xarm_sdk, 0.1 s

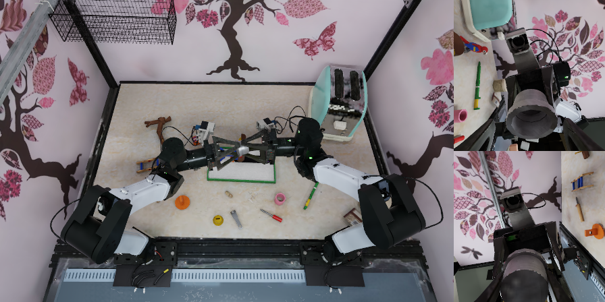R 271 -17 241, 0 100 -4, -15 -4 -99, 43. L 262 16 237, 23 -97 1, -12 -1 99, 73. Camera -120 42 918, 49 0 -87, 0 -100 0
right.set_servo_cartesian([270.6, -16.6, 241.1, -92.5, 8.4, -0.4])
right.set_gripper_position(397)
left.set_servo_cartesian([262.5, 15.9, 237.2, 89.3, -6.8, 13.2])
left.set_gripper_position(664)

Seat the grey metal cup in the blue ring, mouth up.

right.set_gripper_position(0)
left.set_servo_cartesian([264.6, 15.1, 240.3, 88.9, -7.5, 13.9])
left.set_gripper_position(667)
